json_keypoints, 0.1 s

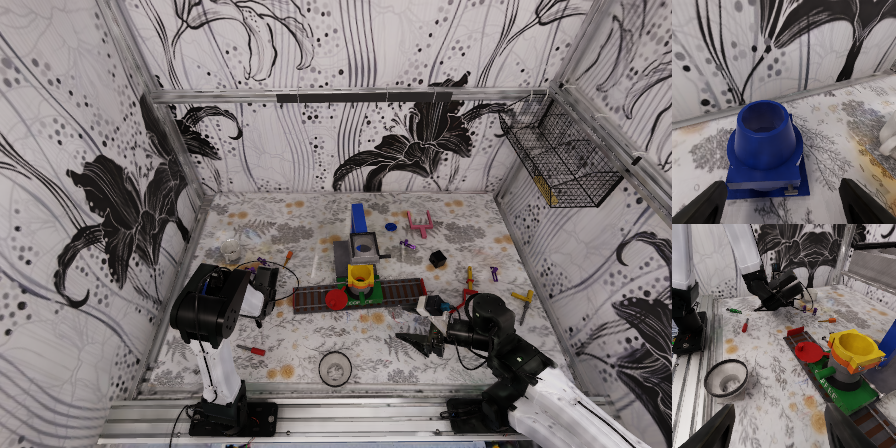R 162 -96 195, 33 90 -28, 94 -34 0, 66. L 328 407 47, 39 86 -32, 91 -40 4, 81. Camera -129 58 897, 64 0 -77, -1 -100 -1
{"right": {"points": [122.6, -203.8, 228.7, 121.6, -80.9, 194.8, 202.2, -110.3, 194.8]}, "left": {"points": [281.2, 303.9, 85.2, 374.5, 387.1, 48.8, 282.1, 427.6, 44.8]}}

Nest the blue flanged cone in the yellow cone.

{"right": {"points": [122.7, -203.7, 228.7, 121.0, -80.6, 194.8, 202.9, -110.4, 194.6]}, "left": {"points": [274.8, 307.2, 80.3, 364.4, 396.3, 48.1, 269.4, 433.5, 48.3]}}
